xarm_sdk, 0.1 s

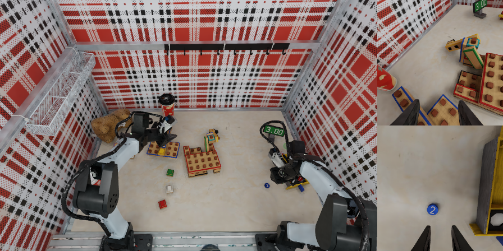R 251 -332 79, 23 7 -97, 23 -97 -1, 27. L 434 134 181, 51 -69 -51, -84 -52 -15, 47. Camera -122 57 899, 64 0 -77, -1 -100 -1
right.set_servo_cartesian([250.6, -332.2, 78.6, -179.1, -14.0, 13.1])
right.set_gripper_position(248)
left.set_servo_cartesian([433.9, 134.4, 180.8, -163.5, -57.9, -72.6])
left.set_gripper_position(436)

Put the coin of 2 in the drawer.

right.set_servo_cartesian([247.1, -323.2, 71.9, -179.8, -10.8, 17.1])
right.set_gripper_position(235)
left.set_servo_cartesian([434.0, 134.4, 180.7, -163.6, -57.9, -72.4])
left.set_gripper_position(440)
